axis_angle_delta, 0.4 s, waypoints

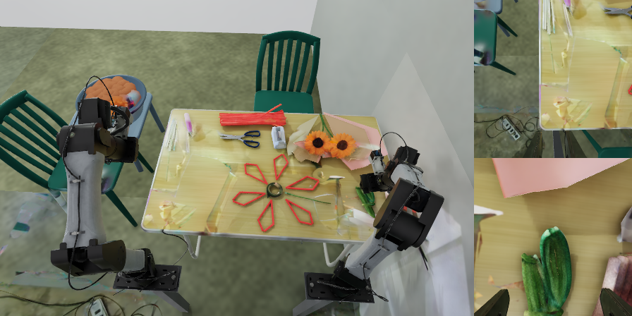R 355 -477 69, 37 -3 -93, 12 -99 8, 80. L 274 339 331, 48 -3 -87, -1 -100 2, 21. Camera -185 1 985, 57 3 -82, 5 -100 -1

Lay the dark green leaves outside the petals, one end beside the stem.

right position: -0.6 0.3 -4.7; rotation: 0.49 0.86 -0.11 7.1; gripper: 8.1
left position: 0.0 0.0 0.0; rotation: 0.12 -0.96 -0.25 0.1; gripper: 2.2
